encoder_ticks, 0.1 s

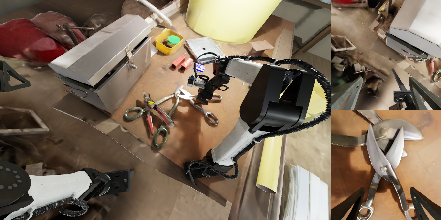R joints -14 111 79 -56 -14 -75, 360 -271 57, 10 23 -97, 87 -48 -3, 94. L joints 40 91 109 -87 18 37, 281 387 304, 46 -2 -89, -2 -100 1, 94. Camera 34 15 574, 44 -15 -89, -13 -99 10
1883,3308,2943,1412,1885,1193,94,2498,3083,3290,1058,2252,2472,94

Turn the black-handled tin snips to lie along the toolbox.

1883,3315,2901,1472,1884,1189,94,2498,3083,3290,1058,2252,2472,94
